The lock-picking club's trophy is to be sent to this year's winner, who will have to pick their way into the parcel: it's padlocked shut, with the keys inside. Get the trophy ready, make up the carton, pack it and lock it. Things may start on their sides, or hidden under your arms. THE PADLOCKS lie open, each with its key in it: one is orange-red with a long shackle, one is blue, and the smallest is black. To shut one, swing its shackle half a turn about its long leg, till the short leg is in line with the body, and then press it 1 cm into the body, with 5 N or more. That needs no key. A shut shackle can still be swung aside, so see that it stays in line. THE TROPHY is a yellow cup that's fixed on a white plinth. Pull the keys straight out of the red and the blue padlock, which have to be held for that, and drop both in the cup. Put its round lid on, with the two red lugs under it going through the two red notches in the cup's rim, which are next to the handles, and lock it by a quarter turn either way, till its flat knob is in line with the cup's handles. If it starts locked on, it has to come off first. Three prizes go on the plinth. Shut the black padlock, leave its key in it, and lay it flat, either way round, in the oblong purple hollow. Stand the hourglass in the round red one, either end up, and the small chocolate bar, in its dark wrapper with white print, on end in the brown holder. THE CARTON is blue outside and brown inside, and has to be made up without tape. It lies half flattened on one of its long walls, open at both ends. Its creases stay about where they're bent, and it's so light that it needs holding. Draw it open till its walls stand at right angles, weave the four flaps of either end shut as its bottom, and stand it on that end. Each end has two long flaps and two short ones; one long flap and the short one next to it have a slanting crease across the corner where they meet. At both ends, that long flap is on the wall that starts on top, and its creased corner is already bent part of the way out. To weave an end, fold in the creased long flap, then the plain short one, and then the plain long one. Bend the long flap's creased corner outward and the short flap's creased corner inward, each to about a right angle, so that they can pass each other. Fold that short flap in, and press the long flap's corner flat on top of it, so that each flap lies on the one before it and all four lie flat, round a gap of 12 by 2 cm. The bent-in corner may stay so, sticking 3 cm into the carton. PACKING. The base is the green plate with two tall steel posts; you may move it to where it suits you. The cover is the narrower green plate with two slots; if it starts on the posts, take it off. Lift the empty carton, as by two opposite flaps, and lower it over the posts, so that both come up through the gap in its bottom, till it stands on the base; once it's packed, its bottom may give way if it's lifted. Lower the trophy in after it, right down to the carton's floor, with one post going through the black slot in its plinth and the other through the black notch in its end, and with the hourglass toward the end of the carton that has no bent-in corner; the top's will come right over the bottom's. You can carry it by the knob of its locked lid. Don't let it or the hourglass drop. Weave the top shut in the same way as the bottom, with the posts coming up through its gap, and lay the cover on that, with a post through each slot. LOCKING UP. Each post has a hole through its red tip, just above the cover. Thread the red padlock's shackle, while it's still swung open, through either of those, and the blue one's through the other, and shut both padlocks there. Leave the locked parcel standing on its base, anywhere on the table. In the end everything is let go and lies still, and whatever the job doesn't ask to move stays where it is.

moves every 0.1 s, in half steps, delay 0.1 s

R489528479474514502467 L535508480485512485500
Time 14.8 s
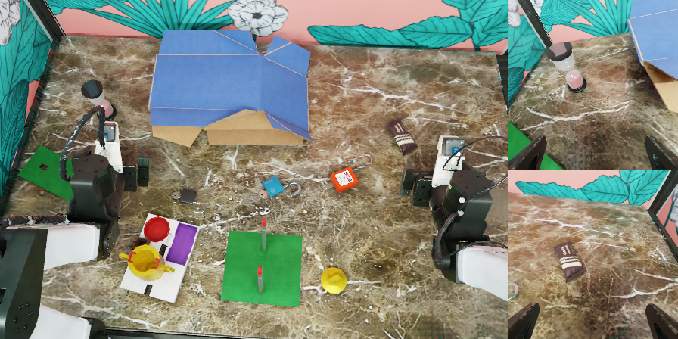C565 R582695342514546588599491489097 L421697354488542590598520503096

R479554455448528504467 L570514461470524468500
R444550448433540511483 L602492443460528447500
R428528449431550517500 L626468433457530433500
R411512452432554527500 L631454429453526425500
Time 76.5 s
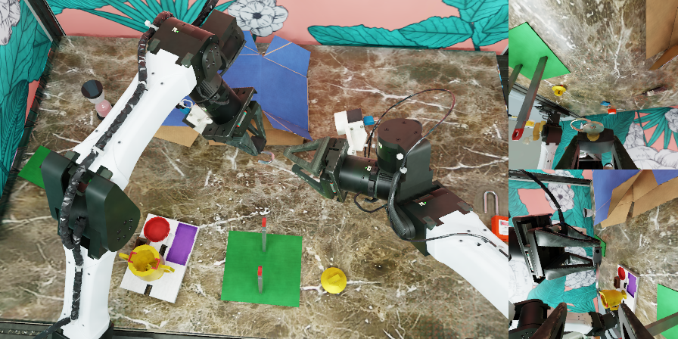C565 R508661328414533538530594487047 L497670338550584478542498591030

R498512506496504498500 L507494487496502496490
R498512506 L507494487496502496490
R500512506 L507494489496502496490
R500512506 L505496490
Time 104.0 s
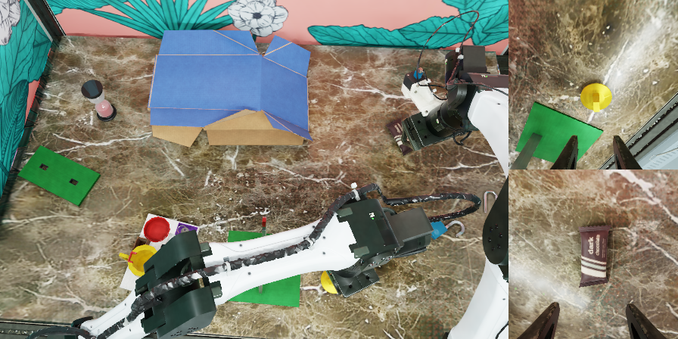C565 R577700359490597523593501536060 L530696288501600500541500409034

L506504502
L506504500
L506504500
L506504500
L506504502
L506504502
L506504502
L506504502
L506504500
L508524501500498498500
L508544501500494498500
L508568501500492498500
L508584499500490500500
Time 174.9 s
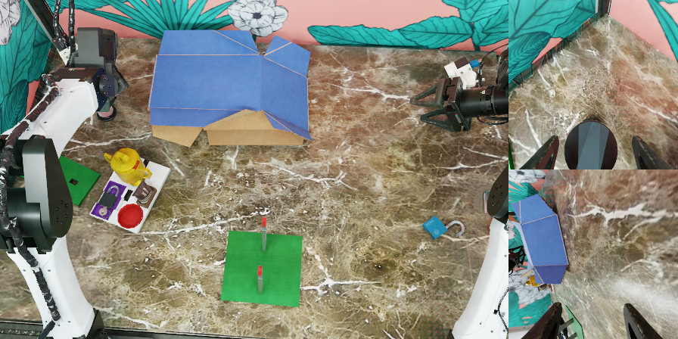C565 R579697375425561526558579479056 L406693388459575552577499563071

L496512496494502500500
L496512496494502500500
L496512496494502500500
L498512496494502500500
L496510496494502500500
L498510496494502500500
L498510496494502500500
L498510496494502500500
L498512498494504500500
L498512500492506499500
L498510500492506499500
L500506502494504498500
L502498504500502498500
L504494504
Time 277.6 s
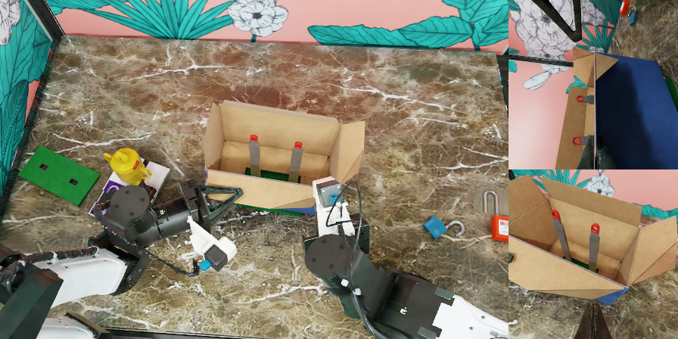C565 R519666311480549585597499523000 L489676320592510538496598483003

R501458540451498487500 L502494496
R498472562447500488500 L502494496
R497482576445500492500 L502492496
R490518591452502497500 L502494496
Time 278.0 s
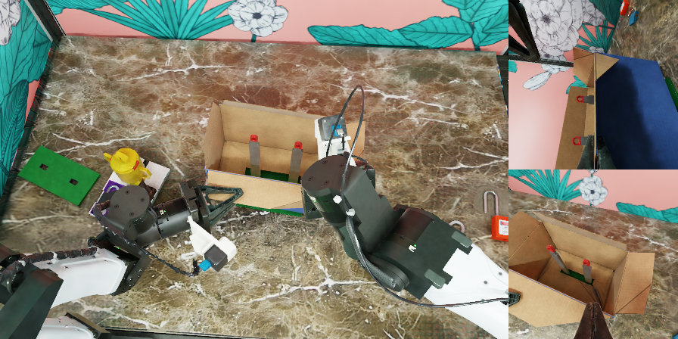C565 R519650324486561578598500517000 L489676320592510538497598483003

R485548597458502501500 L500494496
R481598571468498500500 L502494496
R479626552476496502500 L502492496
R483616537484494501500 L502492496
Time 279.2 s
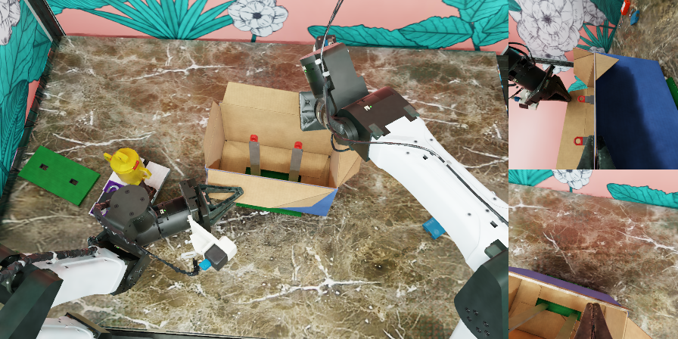C565 R523665359494577564600501509000 L489675320592509538497599483003

R495508510 L502498494
R487498491498494502500 L502496494
R484492471494494502500 L500494496502500498498
R489484463494494500500 L498504498500496500498
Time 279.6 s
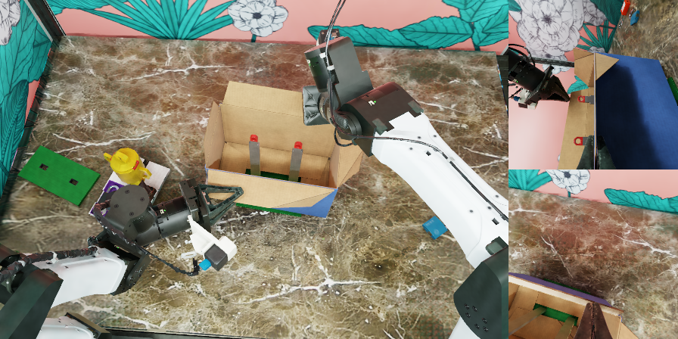C565 R524663360494576565600500509000 L489675320592509538497599483003

R497474458494496500500 L498514498500494500498
R496470466 L500516494
R494474476 L499516488500498500498
R493484486 L497524484494500502524
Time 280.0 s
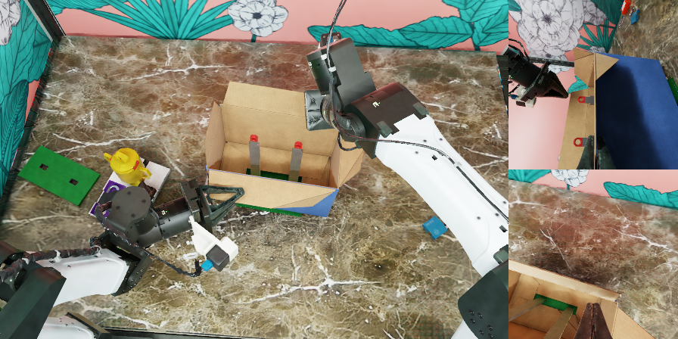C565 R525662357495578562600499510000 L490676320592509538497599484003

R493490490502498504500 L497532480488502505524
R491490493 L478538475484504507517
R491490493 L460546471480504507500
R491492493 L446538466482502507500
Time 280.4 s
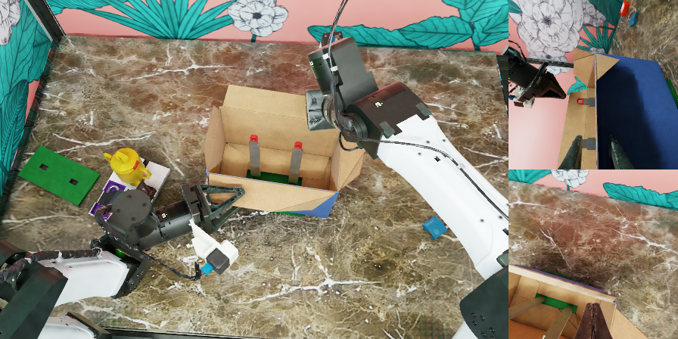C565 R525661356495578562600499509000 L489676318592509538497599483025

R491492493 L439528464486502505500
R491492493 L456510469494504502500
R491492493 L472502476498506500500
R491492493 L489506481496506502500
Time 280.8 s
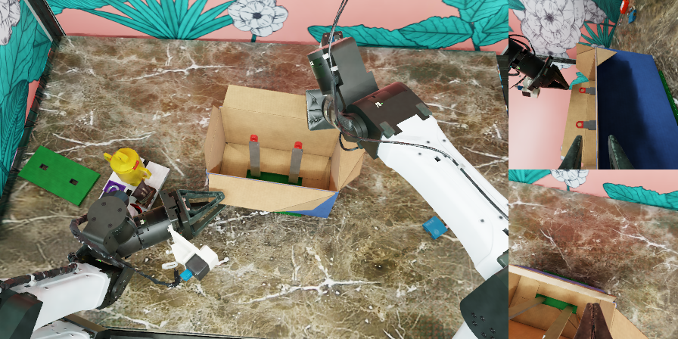C565 R525661356495578562600499509000 L481675316592508539498599485025

R491492493 L493512484496504502500
R491492493 L495520486492502503500
R491492493 L493526490490500503500
R491494493 L493526490490500505500
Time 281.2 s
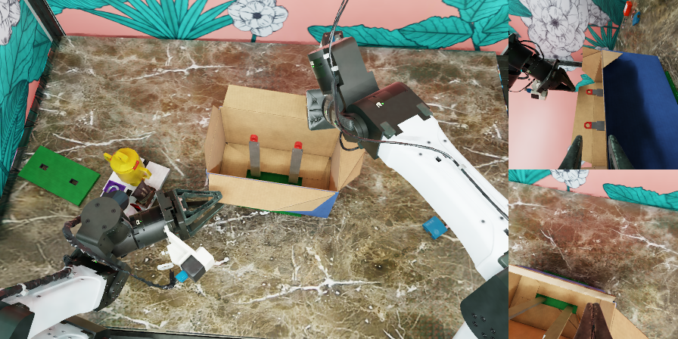C565 R525660356495578563600499509000 L480672316592506538499599488025

R492500495 L493526490490500505500
R492508497 L493526490490500505500
R494510498 L493528490490500503500
R496510498 L493528490488500503500
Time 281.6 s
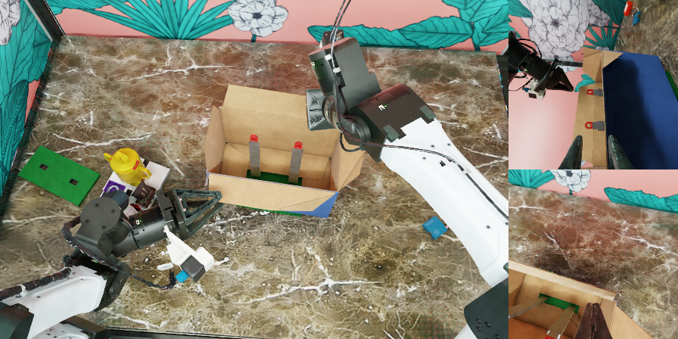C565 R525659355494577564600500510000 L480672315592505538499599488025

R496510498 L495526492490500503500
R496510498 L496522494490500503500
R496508498 L496522494490500503500
R496506500 L496522494490500503500
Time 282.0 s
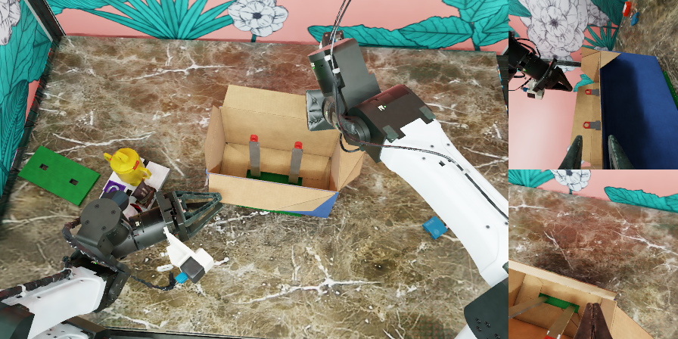C565 R525659355494577564600500510000 L480673315592506538499599488025

R496506500 L496522494490500503500
R496506500 L496522494490500503500
R496506500 L498520494492500503500
R496506500 L498516496492500503500
R496506500 L500510498
R496506500 L500508498
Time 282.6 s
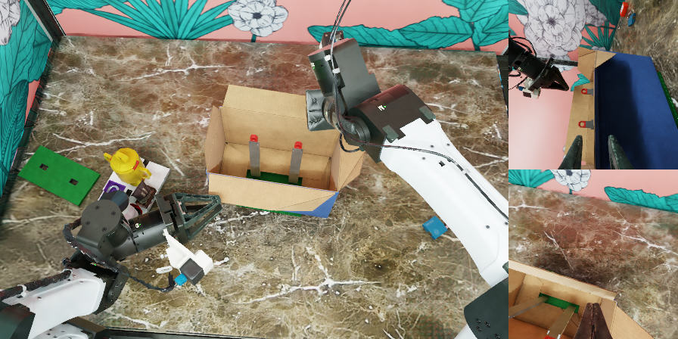C565 R525659355494577564600500510000 L480675314592508538498599485025

R496506500 L500504498
R498506500
R498506500
R498506500
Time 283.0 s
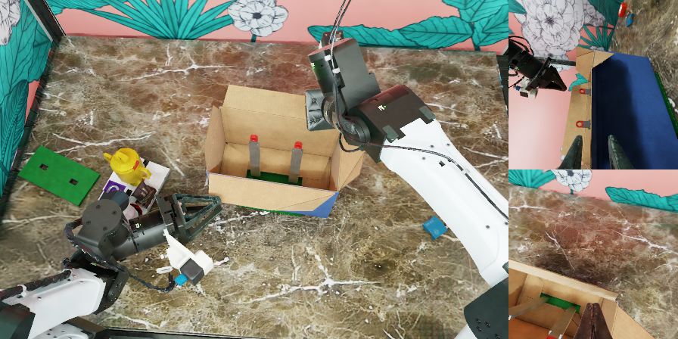C565 R524659355493577564599501510000 L480675314592509538497599484025

R500506500
R496516466485478517500 L486514501464488504509
R493524432474454534500 L470530502430474507509
R504512389465436548500 L458514497414462504505
R517480371466426558500 L451506493404456501500
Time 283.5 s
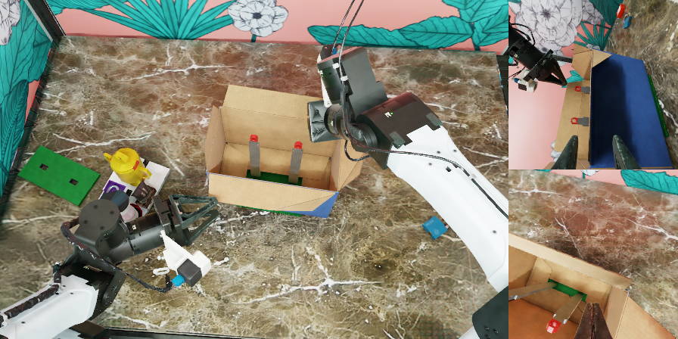C565 R524664349480581555597511520000 L478675313590514541498596471034

R519448364472422562500 L449504487404452497500
R516440359476420564500 L447504486403450493500
R519460368476426556500 L447506488405446490500
R522480376473432550500 L445502492409444490500
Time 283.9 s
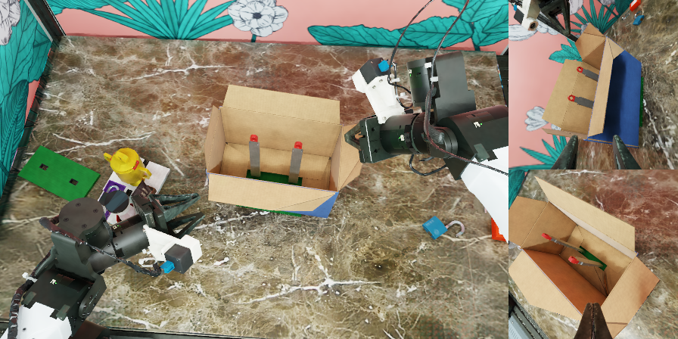C565 R533656334444575536581540543000 L471669311582527551511579440034

R516494409482446533500 L449496491413442490500
R510494439495458518500 L451492491419440490500
R502498468503472508500 L452498495419436492500
R503500486504482500500 L452502499421434493500
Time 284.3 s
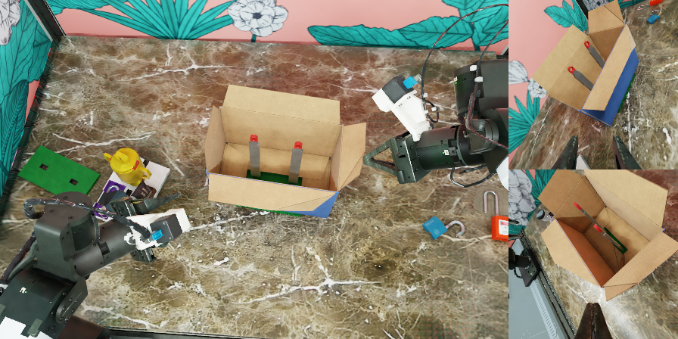C565 R537654324430568519564551557000 L464665310570543557535550420034

R503500492500490500500 L450504503425430493500
R504498494496494502500 L448504506429426495500
R504498494494496502500 L448502506438422496500
R504498494494496502500 L446494508444420498500
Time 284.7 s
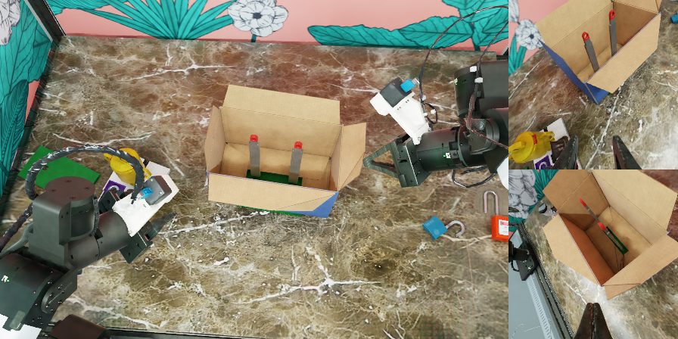C565 R537654323429568518562548562000 L458665310553562558561518423034

R502498494492498503500 L447492512450416499500
R502498494492498503500 L445490514454414499500
R502498494492498503500 L445494514460410503500
R502498494492498503500 L445496516464408504500
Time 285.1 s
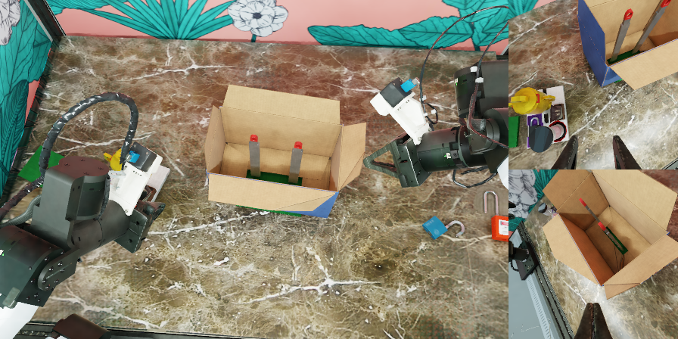C565 R538654323429568518562548562000 L452664312533577555586499449034

R502498494492498503500 L445498518470406508500
R502498494492498503500 L444496524475404512500
R502498494492498503500 L444500526481404515500
R502500494494498502500 L444500528487402519500
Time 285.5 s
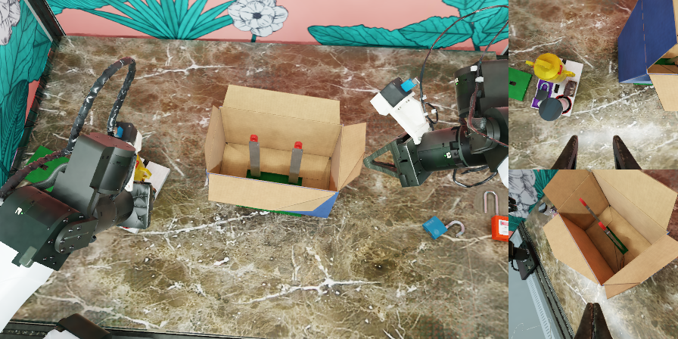C565 R538654323429569517562548562000 L447665315509587549599496490034

R500500494494498502500 L444502532496402522500
R498500494 L444502536502402528500
R498498496 L443504542510404531500
R498498498 L443504546516406535500
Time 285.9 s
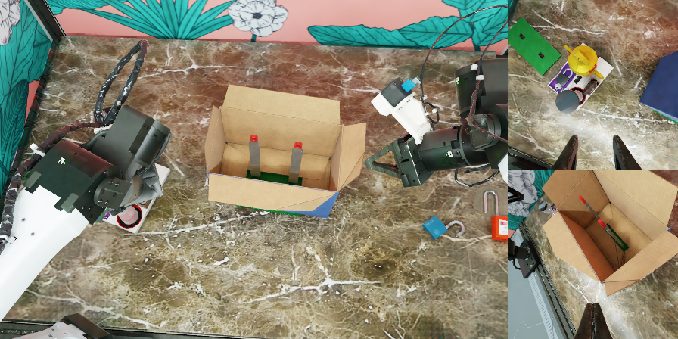C565 R538654322430569516562549561000 L442667321481590540594504535034

R498498498 L445504552527408540500
L448504558533412544500
R498498498 L456510567541420543500
R498498498 L465514573549426543500
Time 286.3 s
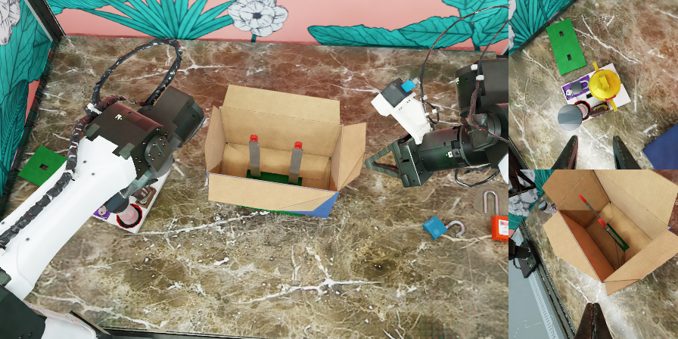C565 R538654322430569515562549561000 L438672331453582532568511572034

R498498498 L473516550540442533500
R496498498 L478516528530458524500
R496498498 L487504509519474513500
R496498498 L496498504512486505500
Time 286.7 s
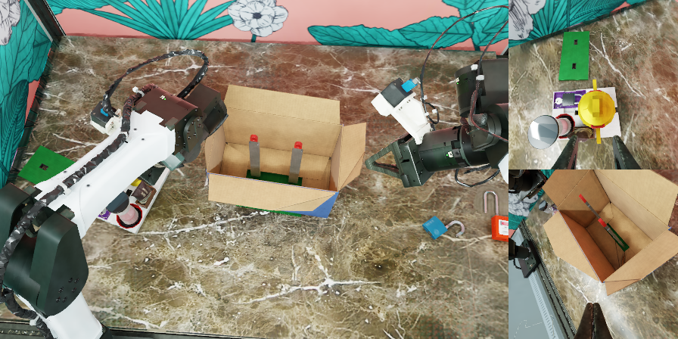C565 R538654322429569515562549561000 L437678338437573528543503590034

L496494504507494508500
L496494502503498510500
L494494500499502510500
L494494500497502512500
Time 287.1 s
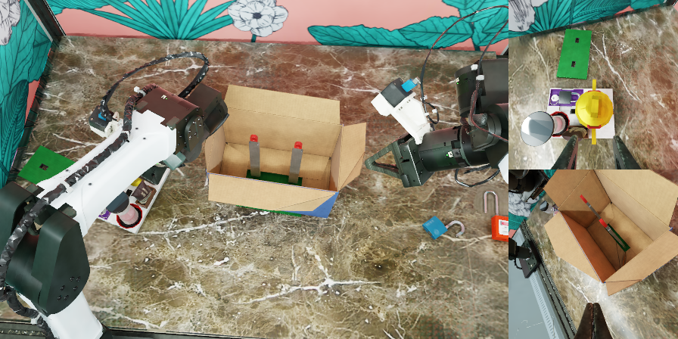C565 R538654322429569515561550561000 L437678339437573528538497592034

L494494500497504512500
L492494499497502512500
L492494499497504512500
L492494499495504512500
L492494499495504512500
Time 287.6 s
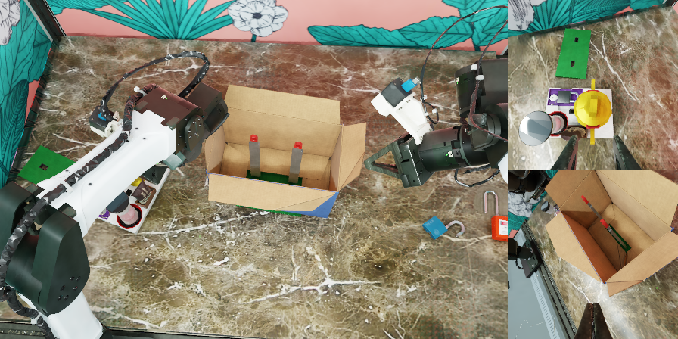C565 R538654322429568515561550561000 L437678339438573529538496592034

L492494497495504512500
L492494497495504512500
L492494497495504512500
L492494497495504512500
L492494497495504512500
L492494497495502512500
L492494497495502512500
L494494498497502510500
L494494496499502508500
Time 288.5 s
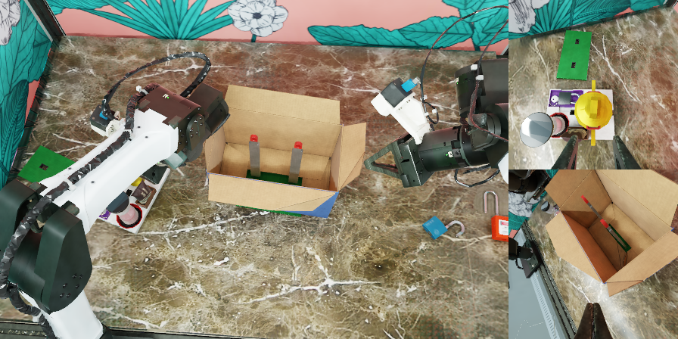C565 R538654322429568515561551561000 L437678339436572528538498592034

L494494498499502508500
L496494498498502506500
L479516509501502508500
L459536519501500512500
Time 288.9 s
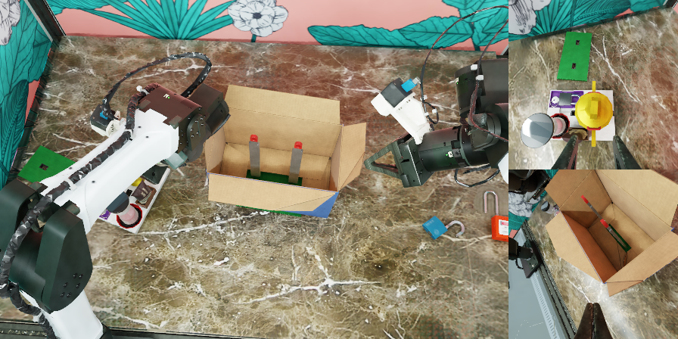C565 R538654322429568515561551561000 L437678339436571528539499592034

L447548522499502514500
L437548522499500514500
L451536517499502510500
L465528510497504508500
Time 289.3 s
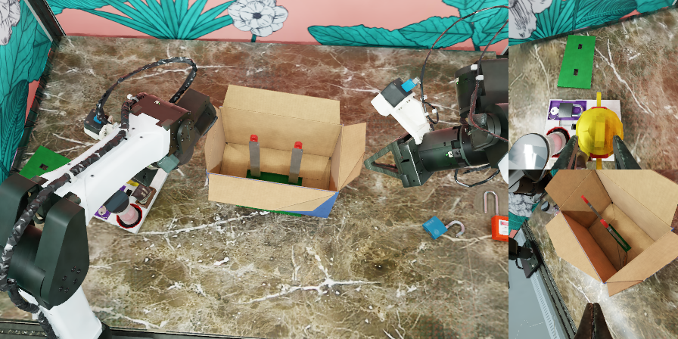C565 R538654322429568515561551561000 L429685341433569526537502593034

L480516507498504506500
L488508505498504506500
L500502504500502498500
L510498505503500492500
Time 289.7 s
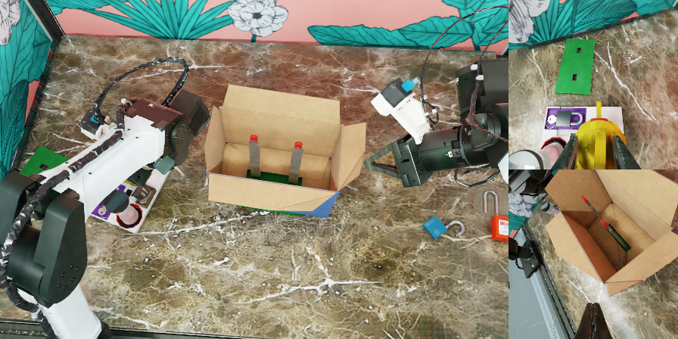C565 R538654322429568515561551561000 L427687342432568527539503592034

L508498505503500492500
L508498503503500492500
L508496503503500492500
L506496504502500494500
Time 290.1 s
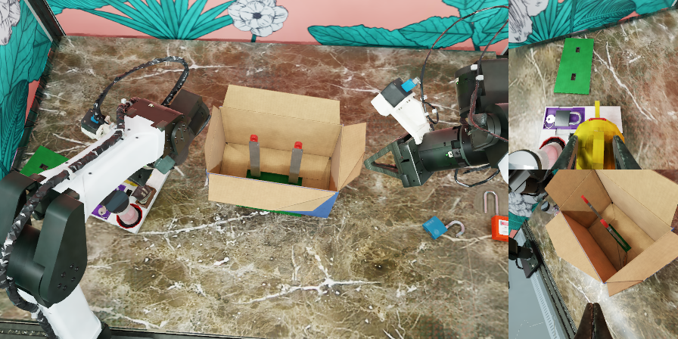C565 R538654322429568515561551561000 L427687342432568527539502592034

L506496502502500494500
L506496502502500494500
L506498502502500494500
L506498502502500494500
L506498502502500494500
L506498502502500494500
L506498502502500494500
L506496502
L504496502
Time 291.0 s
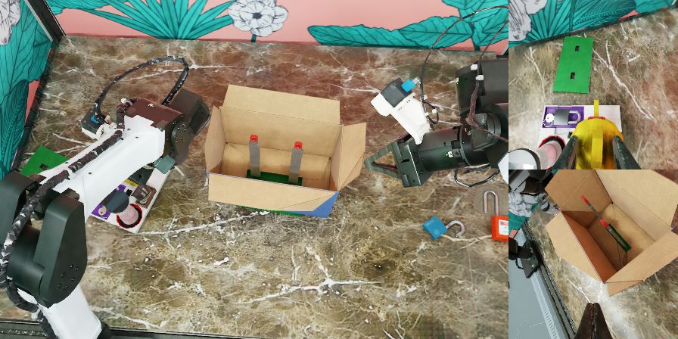C565 R538654322429568515561551561000 L428687342433569527539501592034

L502496502
L502494500
L500494500
L500488500504500498466
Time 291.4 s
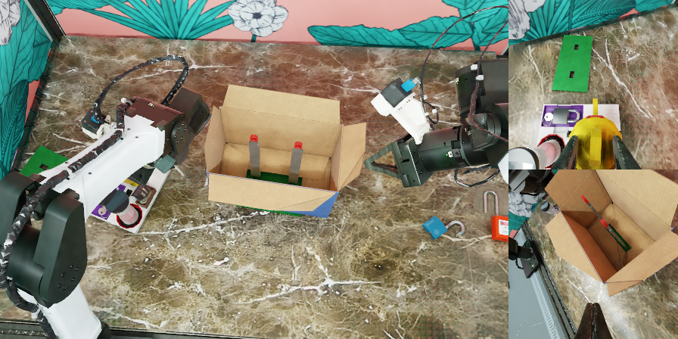C565 R538654322429568515561551561000 L428687343433569527539501592034

L500482500506500496466
L500486498504500498486
L498488494500500500492
L493472488496500502492
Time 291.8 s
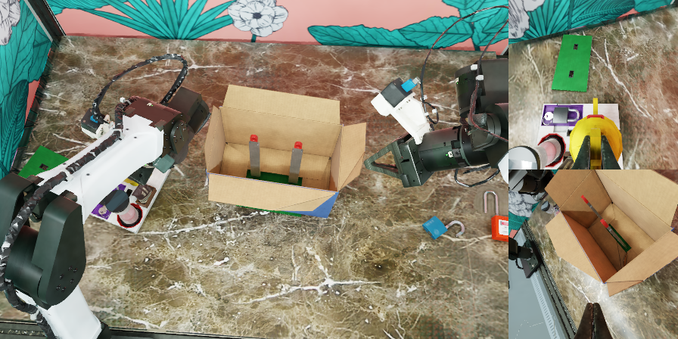C565 R538654322429568515561551561000 L428687343434570528539500592009

L491454483494500504492
L491440485492500505492
L489428489494500506492
L490432497501500508492
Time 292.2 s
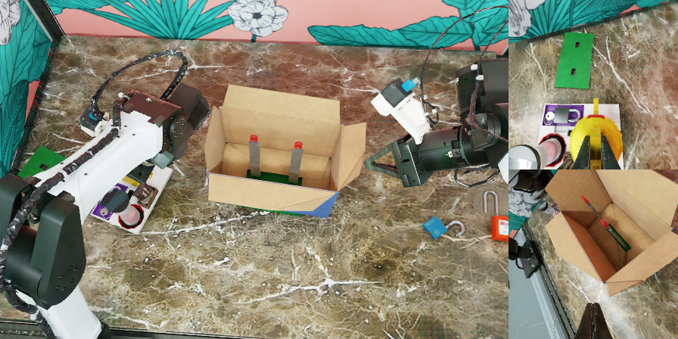C565 R538654322429568515561551561000 L429684342436572525539502592009

L488444499505500508492
L488460497505500508492
L488468497505500508492
L488468497507500508492
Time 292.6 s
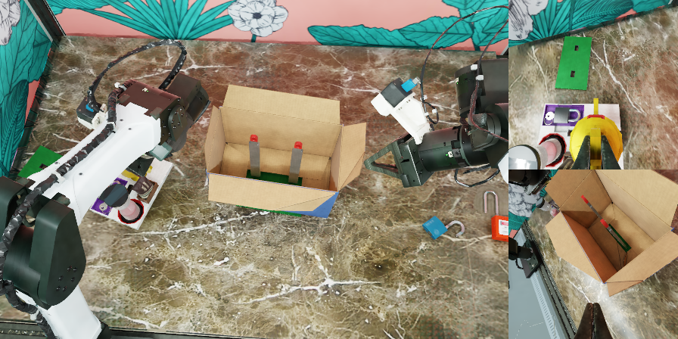C565 R538654322429568515561551561000 L430680343436573526539501592009

L488468497507500508492
L488468497507500508492
L486468497507500508492
L486468497507500508492
L486468497505500508492
L488470497505502508492
L488472499505502508492
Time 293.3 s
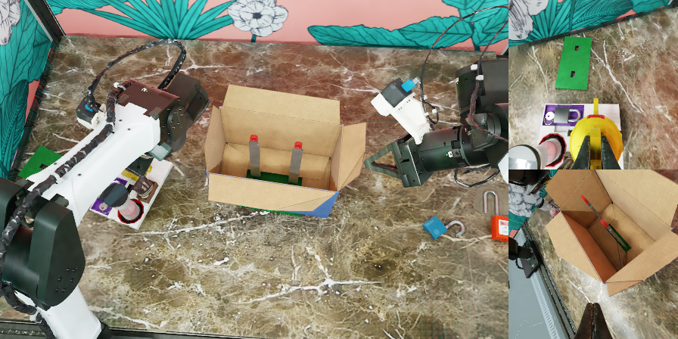C565 R538654322429568515561551561000 L430680343436573526539501592009

L488472499507500508492
L488472499505500508492
L488472499505500508492
L488472499505502508492
L488472499505502508492
L488472499507500508492
L488472499507500508492
L488472499507500508492
L488472499505500508492
L488472499505502508492
L488474501505502508492
L490476501505500508492
L490478501505500508492
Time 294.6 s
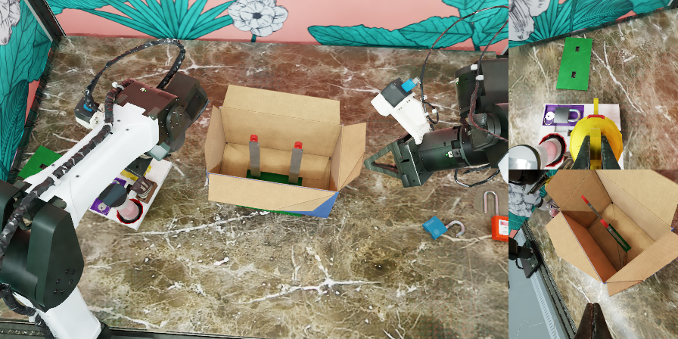C565 R538654322429568515561551561000 L430679342437573526539501592009

L490478501505500508492
L488480501505500508492
L488480503505500508492
L490480503505502508492
L490480501505502508492
L490480503505500508492
L488480501505500508492
L488480501505500508492
L490480503505500508492
L500456498506512502492
L510432493508524495492
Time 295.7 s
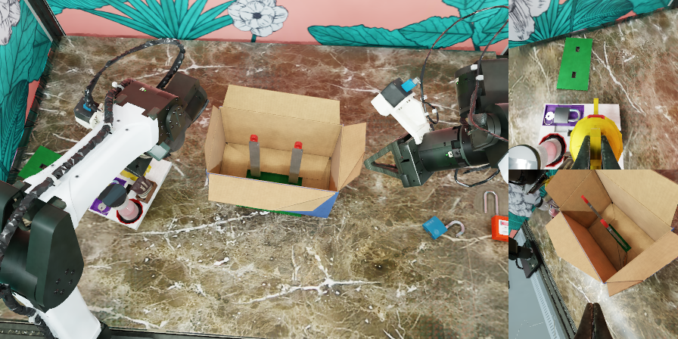C565 R538654322429568515561551561000 L430679342437573526539501592009

L513396489508538497492
L517376489508550499492
L526374492508556503492
L530380496508560503492
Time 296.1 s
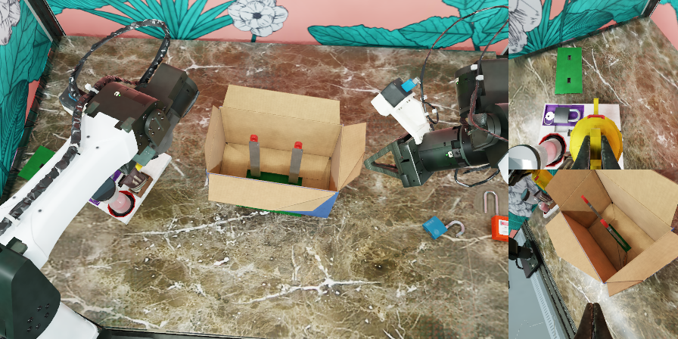C565 R538654322429568515561551561000 L431664341444573540553494585009

L536384494506560504492
L541388487506560506492
L553394488504562506492
L561404488502562506492
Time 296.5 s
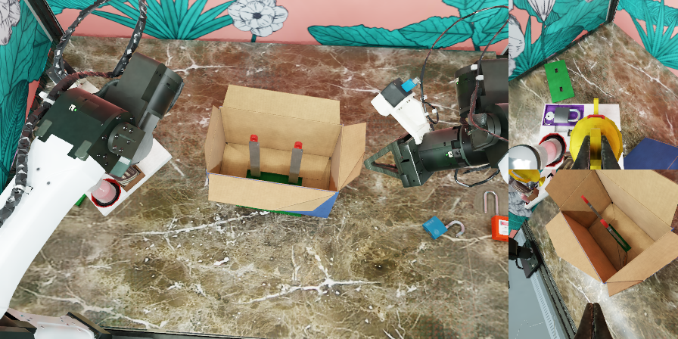C565 R538654322429568515561551561000 L436646337457571556574493567009

L571410487504560506492
L579414485506560506492
L591414480508560501492
L595410477512558497492
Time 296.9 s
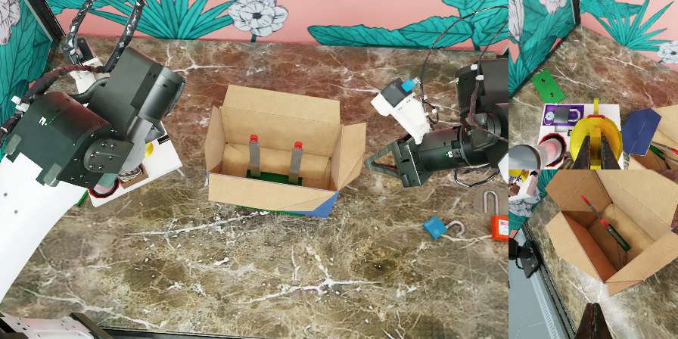C565 R538654322429568515561551561000 L446634333474571565591496541009

L605412481514556495492
L613422486516556493492
L628432495515556491492
L641438504517556489492
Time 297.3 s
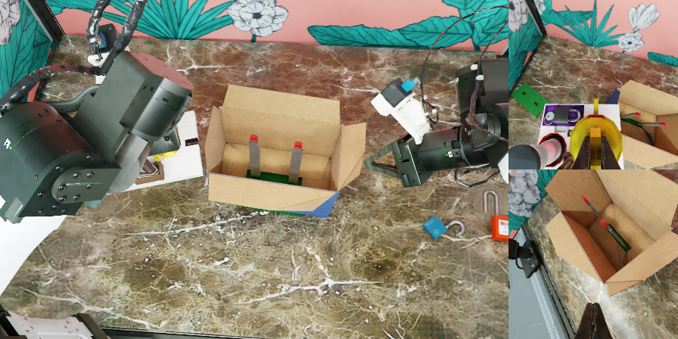C565 R538654322429568515561551561000 L460620327495568573599493513009

L641440510519552489492
L635440515523546488492
L631452517521532489492
L632460519519520487492
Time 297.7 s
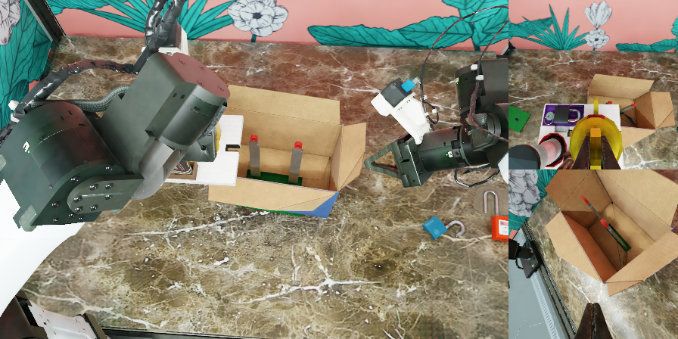C565 R538654322429568515561551561000 L477616324513567574599494488009

L640478524517510483492
L638494529515502481492
L627506535513496479492
L623504540516494473492
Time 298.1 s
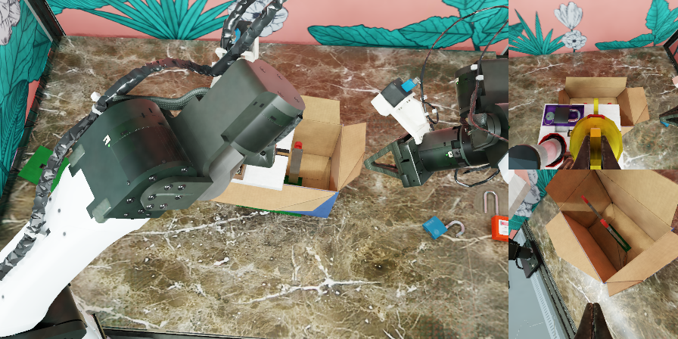C565 R538654322429568515561551561000 L496618324520567572597494478009

L591498538516494475492
L562494534515494479492
L530506524510494493492
L511524517503494508492
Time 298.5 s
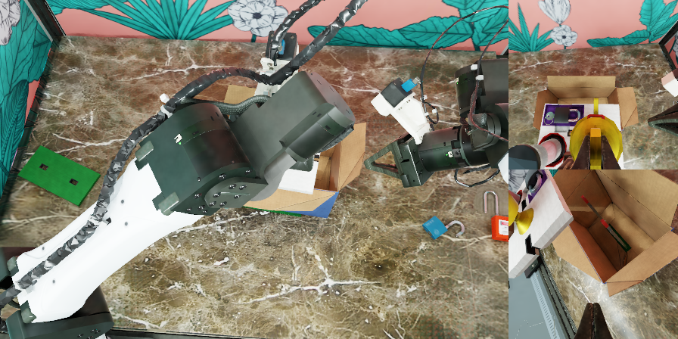C565 R538654322429568515561551561000 L505623325521567571597493478009

L511520517502494506492
L513512519506494504492
L517496521510494495492
L520484523511496491492
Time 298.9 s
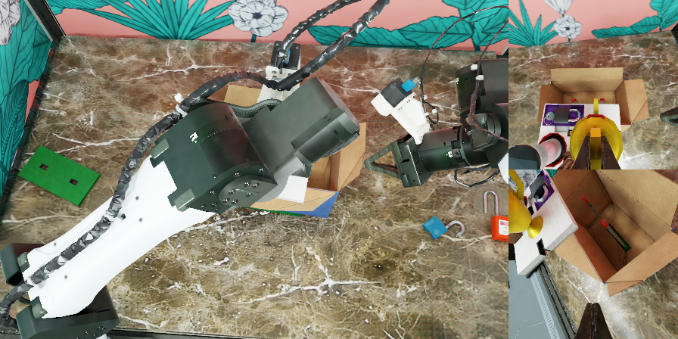C565 R538654322429568515561551561000 L504628324516572568598499478009

L520484523513496489492
L522484523513496489492
L524482522513496489492
L524476524513496487492
